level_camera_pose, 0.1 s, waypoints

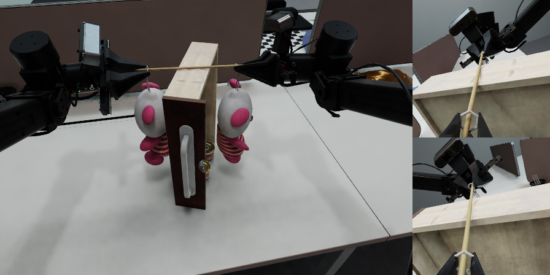R 69 285 501, -100 -4 -8, -9 33 94, 12. L -121 278 482, 99 -5 16, 16 38 -91, 12. Camera 598, 0 69 73, 100 0 0
R517571375400496492491533594012 L470570371599495516516538409012

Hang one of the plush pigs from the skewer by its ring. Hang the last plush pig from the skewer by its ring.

R517571375400497493492533594000 L470571371599496515515538409000
